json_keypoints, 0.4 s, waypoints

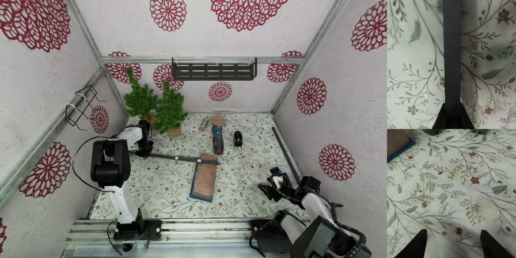R 190 -311 48, 60 44 -66, 52 -85 -10, 69. L 368 335 36, 3 10 -99, 97 -23 1, 14. Camera -56 59 795, 63 0 -77, -1 -100 0
{"right": {"points": [117.8, -364.6, 128.1, 167.1, -273.6, 52.7, 213.3, -349.2, 44.3]}, "left": {"points": [364.3, 323.6, 155.0, 384.4, 331.3, 35.7, 351.4, 339.2, 35.5]}}

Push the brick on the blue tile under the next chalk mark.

{"right": {"points": [133.9, -314.4, 126.5, 169.7, -209.4, 62.4, 231.7, -273.6, 54.6]}, "left": {"points": [366.4, 326.1, 159.2, 379.6, 332.9, 39.7, 360.2, 337.6, 39.5]}}
